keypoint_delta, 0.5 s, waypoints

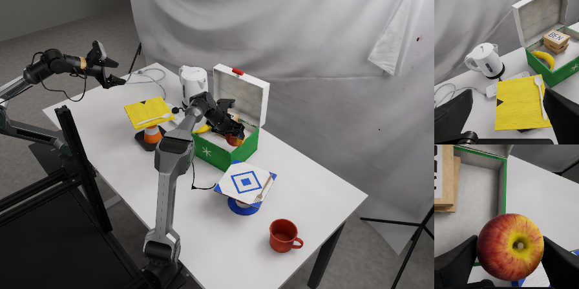R 61 850 983, 51 83 21, 75 -31 -58, 72. L -362 660 1108, 70 51 51, 42 28 -86, 85. Camera 1037, 0 68 74, 100 0 0

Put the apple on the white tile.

R556497413525500467482506458 L632492541489517504452545500
